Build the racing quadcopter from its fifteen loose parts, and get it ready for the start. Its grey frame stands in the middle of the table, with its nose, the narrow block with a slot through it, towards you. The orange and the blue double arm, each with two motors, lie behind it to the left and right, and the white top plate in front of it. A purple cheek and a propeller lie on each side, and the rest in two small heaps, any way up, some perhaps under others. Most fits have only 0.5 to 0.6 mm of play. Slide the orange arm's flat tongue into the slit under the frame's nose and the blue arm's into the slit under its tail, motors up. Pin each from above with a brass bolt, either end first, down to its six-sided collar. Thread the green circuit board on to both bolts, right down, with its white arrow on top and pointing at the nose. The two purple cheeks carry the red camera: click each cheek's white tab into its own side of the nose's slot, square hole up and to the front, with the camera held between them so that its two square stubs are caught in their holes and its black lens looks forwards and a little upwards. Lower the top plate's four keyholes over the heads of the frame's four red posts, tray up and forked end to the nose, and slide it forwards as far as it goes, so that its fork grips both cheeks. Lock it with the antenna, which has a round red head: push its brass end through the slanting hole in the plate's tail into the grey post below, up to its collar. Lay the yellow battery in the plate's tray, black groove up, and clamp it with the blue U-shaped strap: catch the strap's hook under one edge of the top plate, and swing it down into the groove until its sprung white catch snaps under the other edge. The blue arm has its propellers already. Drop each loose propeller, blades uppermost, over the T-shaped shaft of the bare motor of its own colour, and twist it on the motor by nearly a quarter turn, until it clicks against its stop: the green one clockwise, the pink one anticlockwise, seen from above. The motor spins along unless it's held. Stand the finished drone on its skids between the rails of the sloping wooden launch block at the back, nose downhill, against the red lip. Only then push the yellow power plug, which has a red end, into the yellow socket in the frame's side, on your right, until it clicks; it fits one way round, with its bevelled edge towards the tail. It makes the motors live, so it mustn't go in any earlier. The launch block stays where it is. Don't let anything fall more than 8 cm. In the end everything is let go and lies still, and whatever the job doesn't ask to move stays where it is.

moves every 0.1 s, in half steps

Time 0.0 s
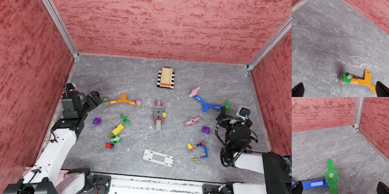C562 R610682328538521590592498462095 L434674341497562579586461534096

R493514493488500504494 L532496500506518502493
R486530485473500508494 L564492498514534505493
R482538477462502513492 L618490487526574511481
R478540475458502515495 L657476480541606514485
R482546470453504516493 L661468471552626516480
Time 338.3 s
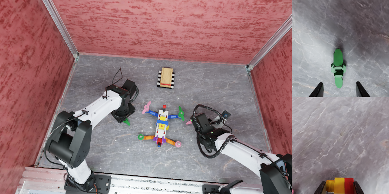C562 R590697316557563553570497428035 L475698324499600500575501566044

R536468547552506475490
R535472544544506479490
R537474538540508481490
R538474536536510486490
R536476532534508490490
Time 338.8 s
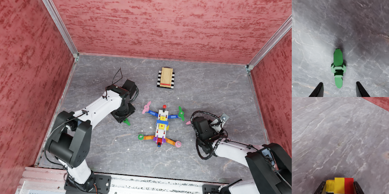C562 R595701318563550560571496429035 L475698324499600500575501566044

R533476530532508493490
R532478527529510496490
R530488521523510494490
R529498511518510495490
R524492507516510494490
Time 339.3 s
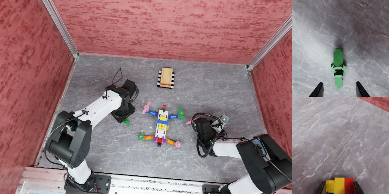C562 R599705320565546560570495428035 L475698324499600500575501566044

R519480508517508497490
R515480506513508499490
R515480506513506499490
R515480506513506499490
R515480506513508499490
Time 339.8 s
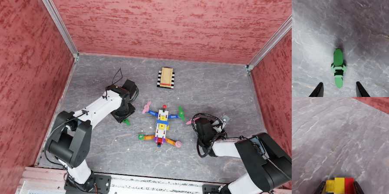C562 R600705320566545560569495427035 L475698324499600500575501566044

R510480507513506499490
R506482509512504501490
R503484507512504501490
R502486504507502500490
R501490503
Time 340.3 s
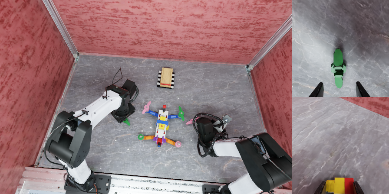C562 R601703320568542560567498426035 L475698324499600500575501566044

R501492503
R499494502
R499496502
hold
hold
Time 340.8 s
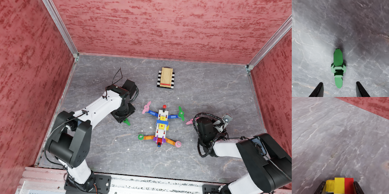C562 R601702321568541561567499426035 L475698324499600500575501566044

hold
R497506501
R497512501501498498490
R497512501
R498520499
R497524498498498496490
R497522498
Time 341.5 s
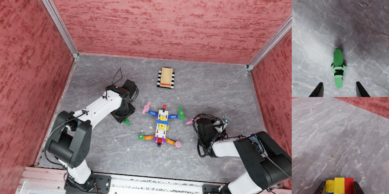C562 R601704321568540562567500426035 L475698324499600500575501566044

R497518498
R498512499
R498512499
R497514498
R498514496494498498490
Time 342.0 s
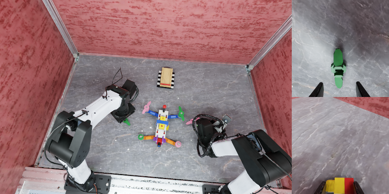C562 R601704321568539562567500426035 L475698324499600500575501566044

R498512496
R498506499
R498504499
R498504499
R498504499
R498504499
R498504499
hold
hold
R498504499
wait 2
R498504499498498499524
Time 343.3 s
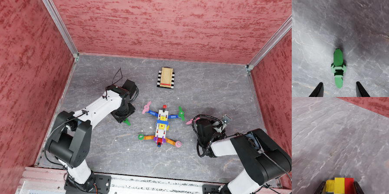C562 R602705321568539562567499426038 L475698324499600500575501566044

R498504499498498499524
R497502501500500500517
hold
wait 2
R492482490499500502500
R487468474496502499500
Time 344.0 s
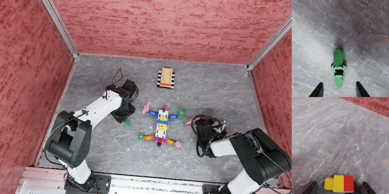C562 R601705320568540561568496427057 L475698324499600500575501566044

R478450475497500501500
R478438482506502502500
R492454490507506500500
R502470494506508499500
R511480495504510498500
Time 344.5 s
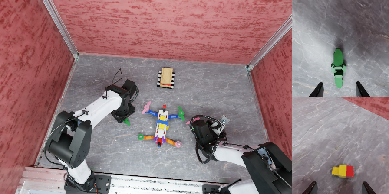C562 R596700317565543562570496429057 L475698324499600500575501566044

R510480500507508497500
R507476505511508498500
R507474507511508498500
R504476508510506500500
R504482505507504500500
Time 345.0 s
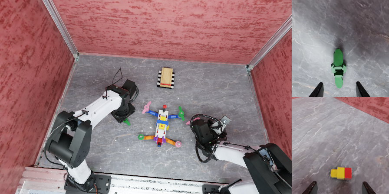C562 R597698317567541562568498427057 L475698324499600500575501566044

R504490501
R504498498
hold
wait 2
L500510500
L502522501
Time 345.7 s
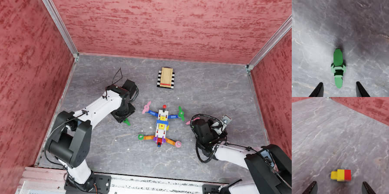C562 R597697317568540562568498427057 L476698324499600500575500566044

L499530497
L497534493
L497530493
L499520497
L503522499
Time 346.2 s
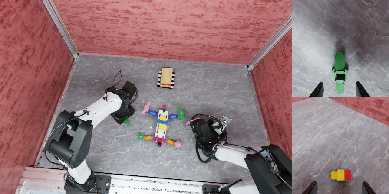C562 R597697317568540562568498427057 L475701323499600501575500566044

L504526498
L502532497497502501500
L502536494
L498538492
L500534490
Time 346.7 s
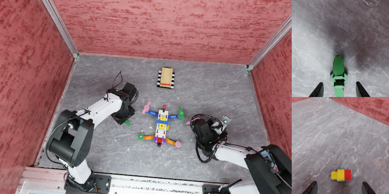C562 R597697317568540562568498427057 L475703323500600501575499566044

L500528493
L502522494
L502520494
L500520493493500503500
L500520493493500503500
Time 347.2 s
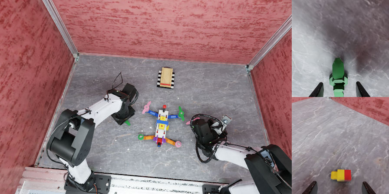C562 R597697317568540562568498427057 L475705323500600501575500566044

L500518493
L499508497
hold
hold
L501500498500500500470
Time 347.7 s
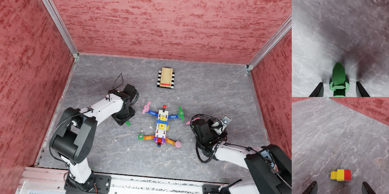C562 R597697317568540562568498427057 L475706323499600500575501566037

L501500498500500500470
L501500498500500500483
L500500500500500500489
L500500500500500500489
L500500500500500500489
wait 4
L500484500
L498468499
L498458499
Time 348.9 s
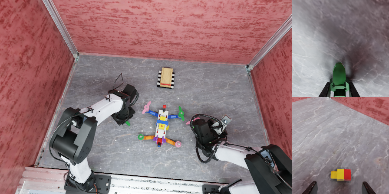C562 R597697317568540562568498427057 L475706322499600498575502566025

L500448500
L504450508
L504458508507500497490
L504466508507500497490
L504470508507500497490
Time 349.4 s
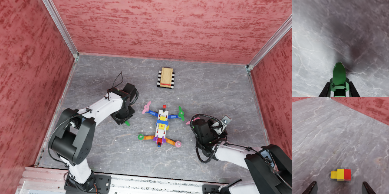C562 R597697317568540562568498427057 L475704322498600497575504566025

L504470508507500497490
L504470508507500497490
L503474509507500497490
L503482509
L502494504
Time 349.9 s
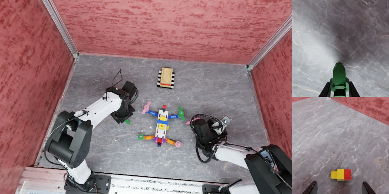C562 R597697317568540562568498427057 L475700323499600500575500566025

hold
hold
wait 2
L505482489496496502490
L509462477495494504490
L539438454496488502490
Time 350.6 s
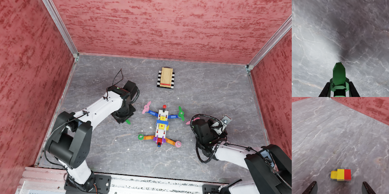C562 R597697317568540562568498427057 L477697321499600499574502567025

L562424431498486503490
L591430417502488501490
L604444416504492498490
L592476427504496498490
L575498440503500499490
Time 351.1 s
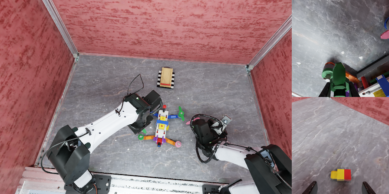C562 R597697317568540562568498427057 L498686306501600502576498565025

L540516460501498503490
L516528477498496506490
L502526494498494506490
L494526501498496506490
L492526502497498505490
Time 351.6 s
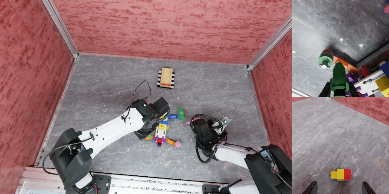C562 R597697317568540562568498427057 L502686301502600502575497566025

L492526502497498505490
L491526499497498505490
L491526499495500507490
L491524499495500507490
L496516499
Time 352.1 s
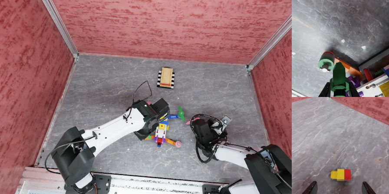C562 R597697317568540562568498427057 L502688301500600501575499566025

L497508501
hold
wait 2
L491504499501488498490
L486510495501476498490
L481512492501466498490
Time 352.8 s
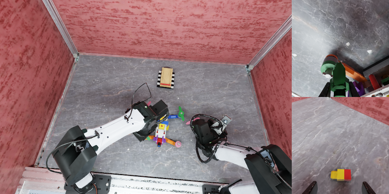C562 R597697317568540562568498427057 L500692300498600499572502569025

L485502494503464495490
L491492499505470493490
L489492495505476493490
L487494494502482497490
L484496489501486498490
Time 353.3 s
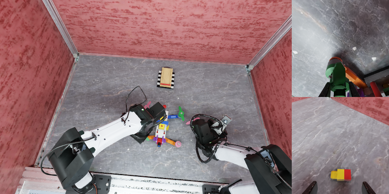C562 R597697317568540562568498427057 L499693299500600501561500579025

L482496490500488500490
L482496490497492501490
L485496490497494501490
L487496491
L487496491
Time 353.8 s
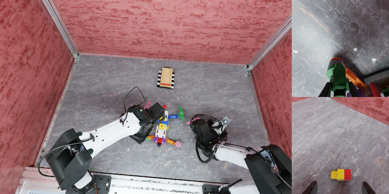C562 R597697317568540562568498427057 L498693299500600502559498581025

L487496491
L488496492
L493496493
L497496493
L499496494
